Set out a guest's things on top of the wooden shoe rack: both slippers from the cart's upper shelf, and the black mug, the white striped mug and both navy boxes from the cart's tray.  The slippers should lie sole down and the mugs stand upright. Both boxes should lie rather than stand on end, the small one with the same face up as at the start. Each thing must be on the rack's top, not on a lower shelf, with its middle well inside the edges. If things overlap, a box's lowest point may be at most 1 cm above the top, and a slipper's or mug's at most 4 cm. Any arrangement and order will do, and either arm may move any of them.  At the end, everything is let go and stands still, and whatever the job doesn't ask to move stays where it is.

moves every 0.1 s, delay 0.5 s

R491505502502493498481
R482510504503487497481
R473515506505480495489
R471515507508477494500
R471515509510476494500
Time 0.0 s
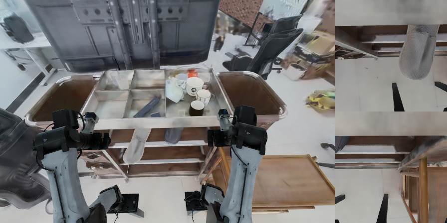C549 R555636327499588548600500502095 L418636325500588548600500500095

R471514511511476494500
R469514512512476494500
R468514513512475494500
R468514512513476494500
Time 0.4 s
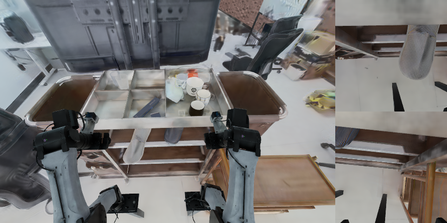C549 R547642328493587549598497519078 L418636325500588548600500500095

R468514512514476494500
R467514512514476495500
R467514512515476495500
R465514513516477496500
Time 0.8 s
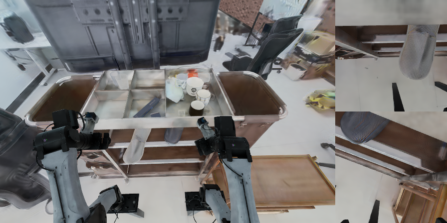C549 R537649329483584552589491544078 L418636325500588548600500500095

R463514512516476496500
R462513512517477497500
R462512513518477497500
R461512514519477498500
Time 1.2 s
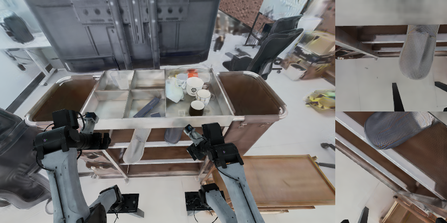C549 R526656330473580554574481564078 L418636325500588548600500500095

R459511514519477498500
R458510515520478498500
R456509516521478499500
R469504515517485500500
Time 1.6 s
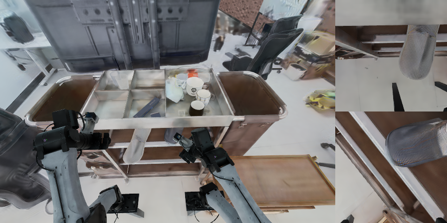C549 R515665331463576553554471579078 L418636325500588548600500500095

R469503515518485500500
R465503515520484501500
R470501511517486501500
R469503510518485501500
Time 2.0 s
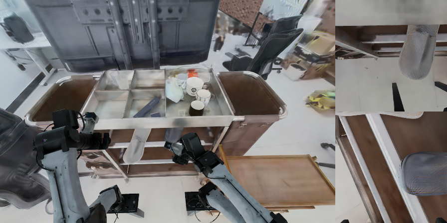C549 R503673332452570553533458585078 L418636325500588548600500500095

R466504510520484501500
R460506507522481501500
R459508505523480500500
R460503503526480502500
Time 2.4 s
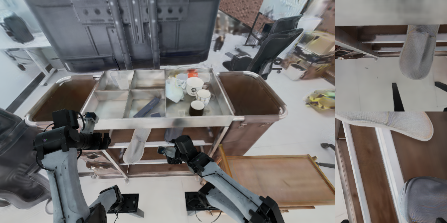C549 R494679335446566552518448584078 L418636325500588548600500500095

R460500501527480503500
R462499498527480504500
R463497496528480504500
R464495493528480505500
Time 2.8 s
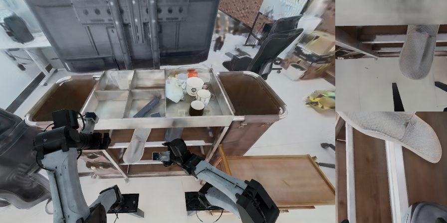C549 R485686335439561551502437578078 L418636325500588548600500500095

R465494490528479505500
R466493487528479505500
R469492485527480506500
R476488488521485506500
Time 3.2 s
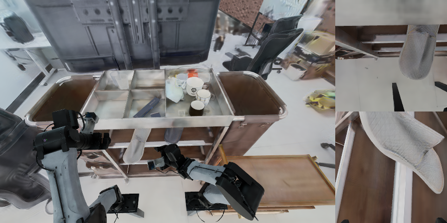C549 R475693333431553548485424563078 L418636325500588548600500500095

R479487489519486507500
R481487489518488507500
R483494487516488505500
R487495487513489504500
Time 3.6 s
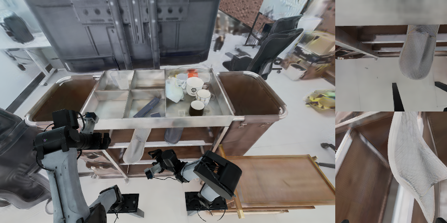C549 R467699329422545544473413542078 L418636325500588548600500500095

R489491490512491505500
R490491490510492504500
R490495488509492503500
R491497488509492503500
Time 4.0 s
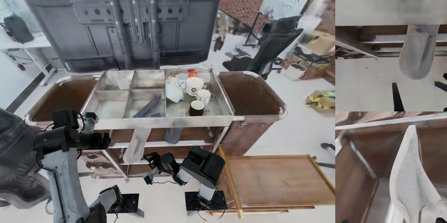C549 R462700326417538541471408526078 L418636325500588548600500500095

R492500488508492502500
R494498491506493502500
R495494493505495503500
R496493494503496503500
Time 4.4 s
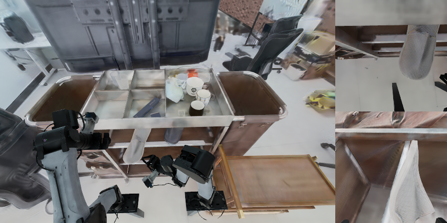C549 R459699324414532538471405515078 L418636325500588548600500500095

R497496494502497502500
R498498494501497502500
R498498494501497502500
R498499495
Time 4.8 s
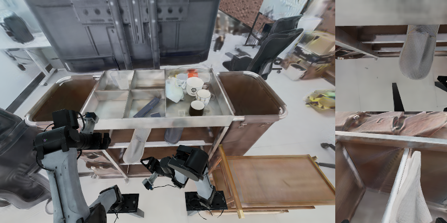C549 R458700323412530536471405509078 L418636325500588548600500500095

R499499497
R499499498
hold
hold
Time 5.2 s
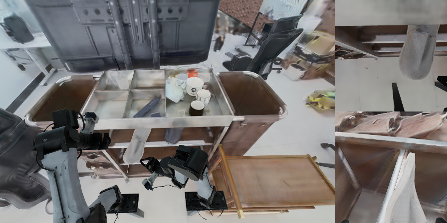C549 R458699322411528535472404507078 L418636325500588548600500500095

hold
hold
hold
R487501506499496500500
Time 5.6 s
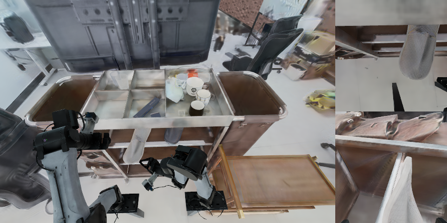C549 R457699321410527534473404506078 L418636325500588548600500500095

R473501512497491500500
R474500513498492500500
R472502512498495499500
R471509509497497497500
R474510509497499496500
R473507509497500497500
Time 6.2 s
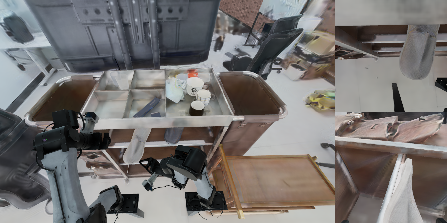C549 R454698322408526530474404505078 L418636325500588548600500500095

R474507508497501497500
R481507508497502497493
R491507507497502497493
R499506506497503497495
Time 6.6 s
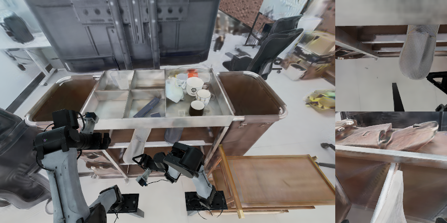C549 R444698326407525526476403504078 L418636325500588548600500500095

R500505506498503498500
R500503506498503498500
R500502506498503499500
R500502505499502499460
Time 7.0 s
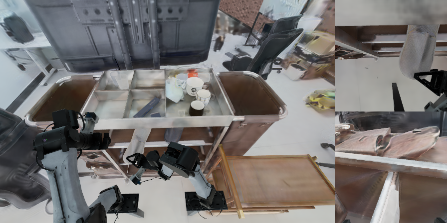C549 R437698327406525524475403504072 L418636325500588548600500500095

R499500504499502500460
R500500503500501500460
R500500502500501500466
R501500501500500500475
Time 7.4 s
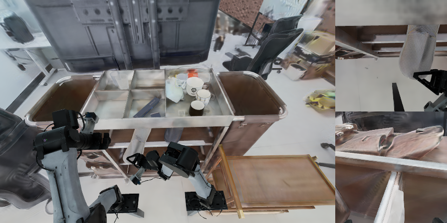C549 R437699327407528525473404505072 L418636325500588548600500500095

R501501500500500500487
R500501500500500500487
R500501499500500500487
R500486500
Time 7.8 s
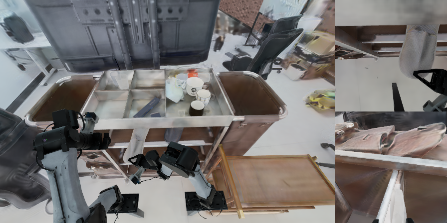C549 R437699328407528526473404506014 L418636325500588548600500500095

R501470500
R509456491497503499490
R516446481496507500490
R526448481491512500490
R532460485487516497490
R526482496488514495490
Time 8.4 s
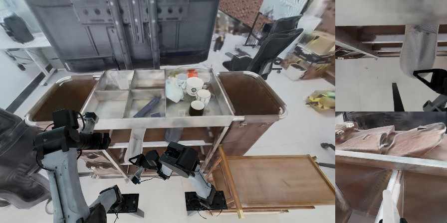C549 R437699328408529526472404507014 L418636325500588548600500500095

R518499501491510495490
R510513500494506494490
R506511498497503496490
R503504497
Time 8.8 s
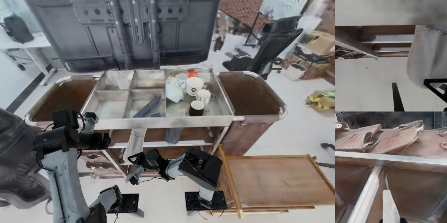C549 R442679323409527531476404514014 L418636325500588548600500500095

R501500497
R501498497
R500497498
R500496499
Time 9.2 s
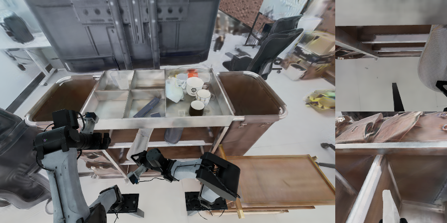C549 R446678324414534538473406523014 L418636325500588548600500500095

R500495500
R499495500
R499495500
R499495500
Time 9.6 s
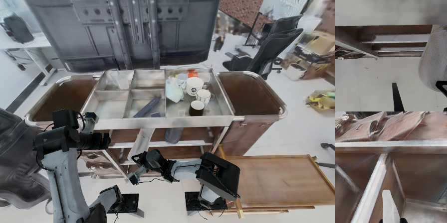C549 R447680323414535538472407524014 L418636325500588548600500500095

R499495500
R499495500
R499496500
R500497500
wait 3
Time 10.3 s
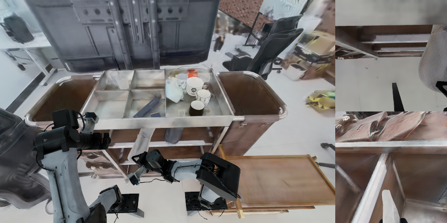C549 R447679323414535538473407524014 L418636325500588548600500500095

hold
hold
R512492501495506499490
R523482501491512499490
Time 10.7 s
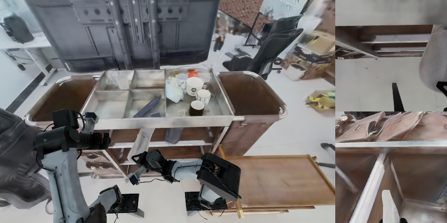C549 R447678323414534538473406523014 L418636325500588548600500500095

R523483501490512499490
R529488501487514497490
R534499502483516494490
R531502501484515493490
R534496501484516495490
R537496502482517496490
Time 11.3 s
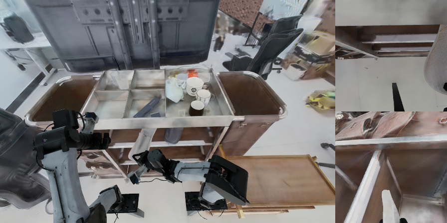C549 R451669323415530543480406527014 L418636325500588548600500500095

R532499502484515496490
R534500502483515497490 L511509497503501501490
R536503502482516496490 L523518493506503501490
R534505502484515496490 L524520491506503501494
